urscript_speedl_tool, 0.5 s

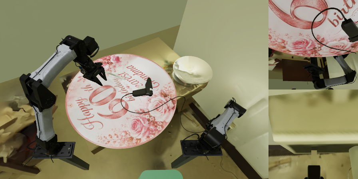R 694 1190 463, 65 68 34, 47 0 -88, 12. L -166 642 488, 49 85 -21, 52 -9 85, 36. Camera 1120, 0 83 56, 100 0 0

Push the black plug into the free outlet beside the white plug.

speedl(in_tool([0.003, 0.003, 0.000, 0.00, 0.00, 0.00]), a=5) # right
rq_move(255) # right
speedl(in_tool([0.000, 0.000, 0.000, 0.00, 0.00, 0.00]), a=5) # left
rq_move(157) # left
